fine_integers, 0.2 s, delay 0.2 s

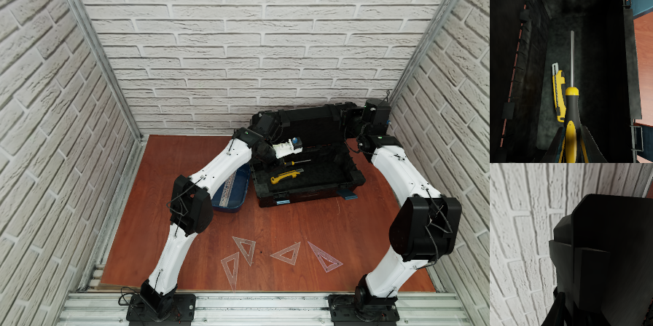R 551 -294 311, 94 8 -34, -33 -5 -94, 17. L 434 -79 176, 22 -57 -79, -97 -22 -12, 16. Camera -118 53 878, 62 0 -78, 0 -100 0
55122,-29400,31131,-15274,13660,-9883,1670,43360,-7904,17635,20861,-17361,8083,1593

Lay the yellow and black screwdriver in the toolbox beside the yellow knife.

55118,-29401,31131,-15246,13656,-9890,1146,43644,-10644,9333,20803,-17473,7404,0
